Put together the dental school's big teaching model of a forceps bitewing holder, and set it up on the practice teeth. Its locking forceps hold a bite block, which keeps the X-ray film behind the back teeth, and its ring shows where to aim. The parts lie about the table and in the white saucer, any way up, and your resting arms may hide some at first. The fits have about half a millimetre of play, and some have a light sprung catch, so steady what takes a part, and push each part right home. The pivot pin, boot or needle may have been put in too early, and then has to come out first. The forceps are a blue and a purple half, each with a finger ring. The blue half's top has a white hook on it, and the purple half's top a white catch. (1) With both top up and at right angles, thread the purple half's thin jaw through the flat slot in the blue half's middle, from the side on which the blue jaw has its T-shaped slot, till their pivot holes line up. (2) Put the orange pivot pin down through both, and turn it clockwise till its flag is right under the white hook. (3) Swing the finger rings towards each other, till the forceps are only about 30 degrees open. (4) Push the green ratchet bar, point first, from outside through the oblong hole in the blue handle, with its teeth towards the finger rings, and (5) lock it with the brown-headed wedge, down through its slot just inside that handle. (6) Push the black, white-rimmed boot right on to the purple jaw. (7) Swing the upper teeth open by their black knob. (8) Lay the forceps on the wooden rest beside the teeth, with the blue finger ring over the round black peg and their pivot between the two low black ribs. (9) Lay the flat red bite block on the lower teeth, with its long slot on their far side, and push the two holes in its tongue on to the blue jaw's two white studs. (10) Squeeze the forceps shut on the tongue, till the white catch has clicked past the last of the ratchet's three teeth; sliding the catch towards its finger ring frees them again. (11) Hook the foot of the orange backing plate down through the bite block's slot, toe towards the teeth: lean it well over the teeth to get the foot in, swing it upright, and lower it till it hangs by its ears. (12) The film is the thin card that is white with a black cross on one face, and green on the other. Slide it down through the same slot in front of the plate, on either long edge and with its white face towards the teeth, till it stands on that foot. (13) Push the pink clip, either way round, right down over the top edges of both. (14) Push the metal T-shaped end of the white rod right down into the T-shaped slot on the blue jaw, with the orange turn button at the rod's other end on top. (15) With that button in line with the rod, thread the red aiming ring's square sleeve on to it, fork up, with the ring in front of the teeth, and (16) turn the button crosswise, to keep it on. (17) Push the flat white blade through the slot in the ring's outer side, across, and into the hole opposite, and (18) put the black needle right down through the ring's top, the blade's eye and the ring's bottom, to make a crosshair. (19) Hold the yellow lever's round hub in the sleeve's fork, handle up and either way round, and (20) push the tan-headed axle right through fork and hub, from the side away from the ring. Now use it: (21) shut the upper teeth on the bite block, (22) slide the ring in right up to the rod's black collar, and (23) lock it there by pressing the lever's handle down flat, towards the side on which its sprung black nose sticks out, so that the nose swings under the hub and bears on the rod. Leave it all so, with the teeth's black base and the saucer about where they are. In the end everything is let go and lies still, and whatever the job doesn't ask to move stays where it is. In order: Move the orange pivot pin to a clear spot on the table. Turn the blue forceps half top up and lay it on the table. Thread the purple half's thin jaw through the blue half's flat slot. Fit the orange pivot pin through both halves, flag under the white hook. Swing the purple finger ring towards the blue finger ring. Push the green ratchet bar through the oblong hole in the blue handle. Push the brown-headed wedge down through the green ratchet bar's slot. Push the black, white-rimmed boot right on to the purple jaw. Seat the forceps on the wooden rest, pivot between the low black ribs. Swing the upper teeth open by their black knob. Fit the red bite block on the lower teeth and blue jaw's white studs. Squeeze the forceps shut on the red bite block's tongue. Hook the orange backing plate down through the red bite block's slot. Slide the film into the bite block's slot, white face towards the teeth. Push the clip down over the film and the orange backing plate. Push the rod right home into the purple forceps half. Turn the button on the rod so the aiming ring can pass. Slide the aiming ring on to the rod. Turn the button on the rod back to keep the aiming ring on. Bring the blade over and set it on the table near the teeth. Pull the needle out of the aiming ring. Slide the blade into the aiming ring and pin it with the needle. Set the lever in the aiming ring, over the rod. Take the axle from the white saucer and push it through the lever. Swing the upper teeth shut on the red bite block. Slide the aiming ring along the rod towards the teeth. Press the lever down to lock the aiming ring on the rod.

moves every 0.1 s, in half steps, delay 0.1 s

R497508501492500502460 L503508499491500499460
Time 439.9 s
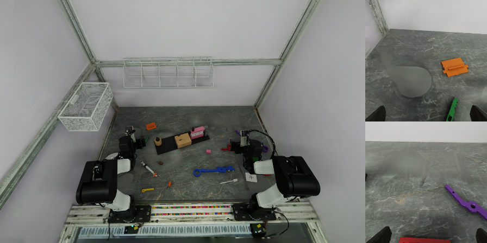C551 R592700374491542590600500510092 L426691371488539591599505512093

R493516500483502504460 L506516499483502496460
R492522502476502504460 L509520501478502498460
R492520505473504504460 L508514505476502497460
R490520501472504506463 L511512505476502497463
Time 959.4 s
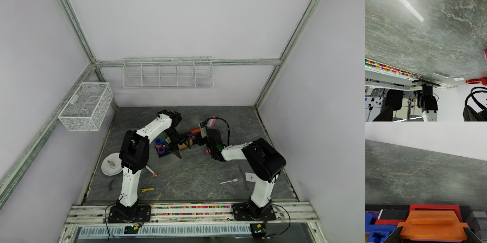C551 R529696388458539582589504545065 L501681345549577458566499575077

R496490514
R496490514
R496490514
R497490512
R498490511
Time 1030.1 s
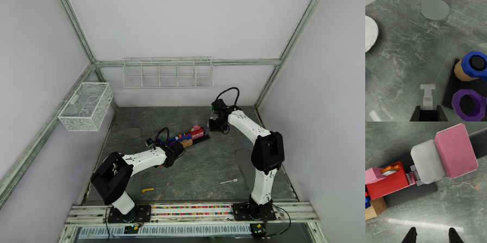C551 R552686383485595527599515503035 L464692343449569552574505567017

R556512453482522503500 L564482529498512499490
R556512453482522503500 L563484528497514501490
R556514450479522503500 L567486529496514502490
R567518443476526504500 L587484539497518501490
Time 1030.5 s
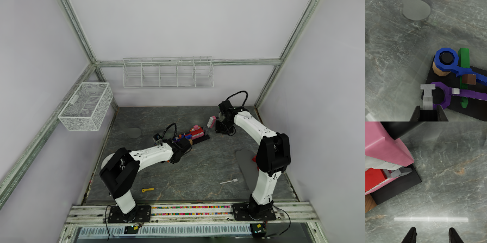C551 R561688379486596522598516490035 L473690349452569555578504563017

R554514454479520503500 L568490527498514499490
R553514451479522503500 L564492527498514499490
R552514448479522503500 L569492530497514501490
R564518441476526504500 L590492541498516499490
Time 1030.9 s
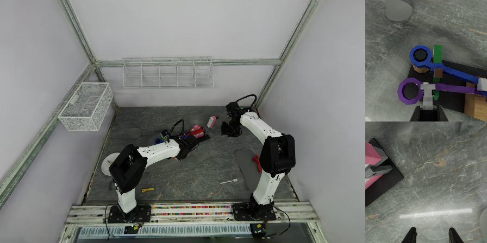C551 R570689376486597518596518478035 L482688354456568558582504558017

R551512450479520503500 L570494528498514499490
R551512450479520503500 L568498524498514499490
R552516445476522504500 L573500528497514501490
R560520439475526505500 L591500539500516500490
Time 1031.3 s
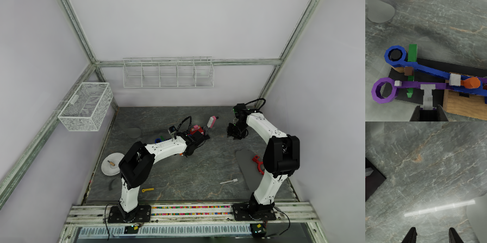C551 R578691372486598513592517466035 L492687359459568561585504553017

R569520437473530504500 L597506541501518498490
R567520436473530504500 L592510538501518498490
R563518436473528504500 L593510541501518498490
R541514443478518505500 L572506529500514496490
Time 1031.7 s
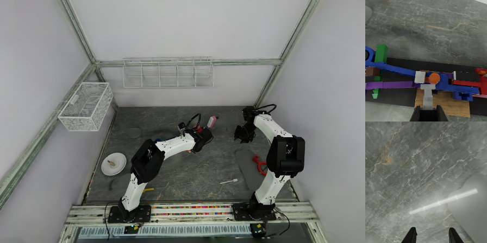C551 R590693368486599508585516450035 L504689366464568564589504546017

R545514441477520507500 L563522521499512497490
R551518435474524507500 L556538517499512497490
R555520433471526508500 L558544521499510497490
R563524428469530508500 L549534512500508496490
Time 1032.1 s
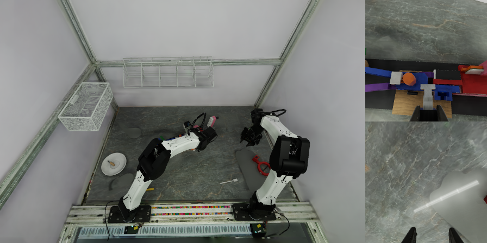C551 R599694364485599504578514439035 L509693369466568565591506542017

R555526429469528508500 L538514508502506494490
R548530429467526510500 L530498505504504493490
R526530438469518508500 L528494504504504493490
R518530443470514509500 L527494503504504493490
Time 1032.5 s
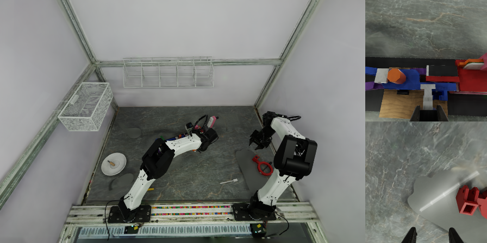C551 R610695359484599500568512428035 L511696370466568565591506541017

R513528447472514510500 L527494503503504492490
R516524449473514509500 L522496502502502494490
R517522451475514510500 L515498503
R510520454476510508500 L506504502
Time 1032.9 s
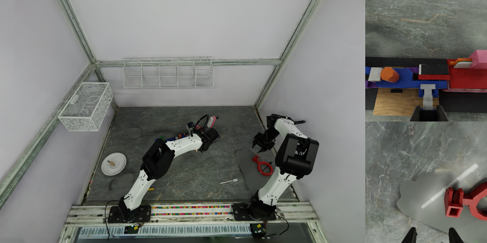C551 R614698356482598496563509423035 L514694371469568567592502540017

R502514461478506508500 L499510497
R500512462481506507500 L498508499
R504512464481508507500 L498504499
R507512464481508507500
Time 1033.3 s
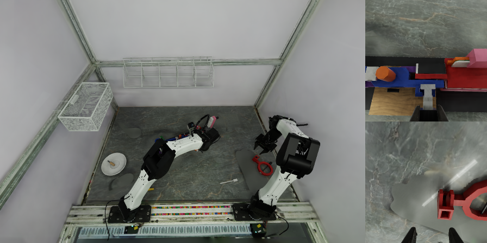C551 R616698355481598495561508421035 L514695371469568566592503539017

R508514462480508509500
R501512465481506507500
R494510468481504507500
R491508470484502506500
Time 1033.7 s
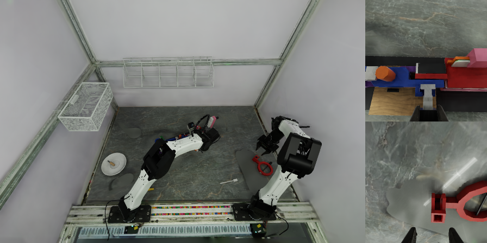C551 R618699354480598494559507419035 L514695371469568566592503539017

R491508470484502506500
R491508470484502506500
R491508470484502506500
R491508473484502506500
R494506480488502504500
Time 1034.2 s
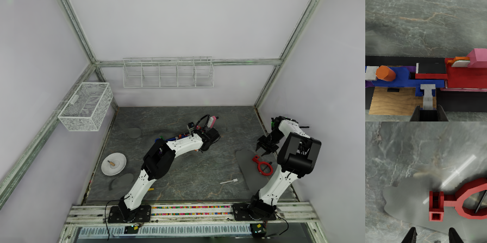C551 R617700352478597490558505419035 L514695371469568566592503540017

R496502488493502503500
R499500494
hold
hold
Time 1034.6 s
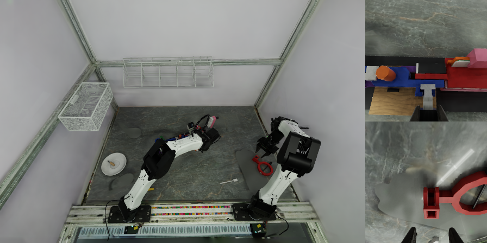C551 R617700350477596487558503418035 L514695371469568566592503540017

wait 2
L499500497498502499490
L496502495496502500490
L496502495
L496500495
L496500495
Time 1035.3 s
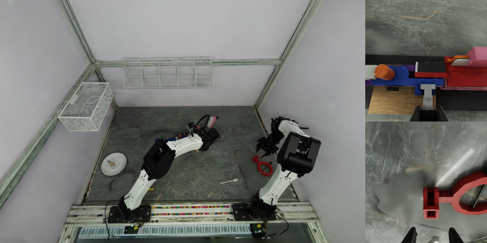C551 R617700350477596487558503418035 L514696370470569565592503539017

L495498497
L495498497
L495498497
L497498498
L497498498
L497496498
